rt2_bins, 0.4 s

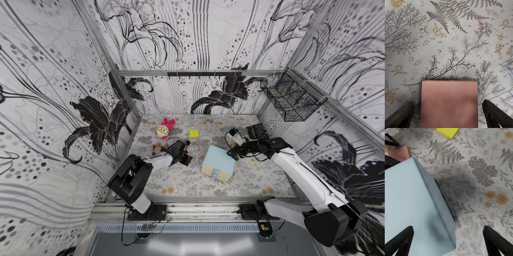R 282 -180 200, 39 38 -84, 63 -77 -5, 91. L 322 116 25, 42 -27 -86, -53 -85 0, 90. Camera -55 59 799, 64 0 -77, -1 -100 0

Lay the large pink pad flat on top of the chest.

0 165 120 129 121 134 109 1 128 128 126 128 128 128 1
